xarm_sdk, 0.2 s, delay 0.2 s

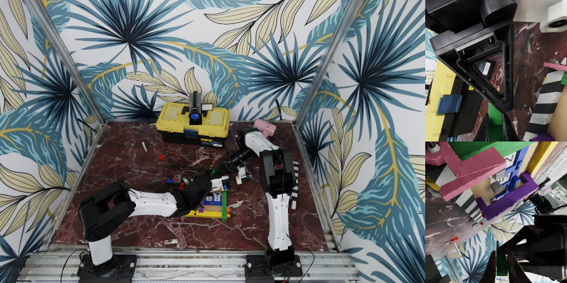R 340 -96 108, -36 79 -51, -84 -2 55, 11. L 330 -66 113, 85 -35 -40, -50 -26 -82, 14. Camera -109 -63 898, 62 -1 -79, 0 -100 2
right.set_servo_cartesian([339.7, -95.7, 108.2, 132.7, 41.6, -124.1])
right.set_gripper_position(100)
left.set_servo_cartesian([329.9, -66.1, 113.3, -116.1, -23.4, -101.3])
left.set_gripper_position(135)

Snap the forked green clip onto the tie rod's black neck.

right.set_servo_cartesian([341.6, -94.9, 111.1, 133.3, 43.0, -123.6])
right.set_gripper_position(0)
left.set_servo_cartesian([329.6, -66.4, 111.1, -116.6, -23.1, -101.4])
left.set_gripper_position(3)
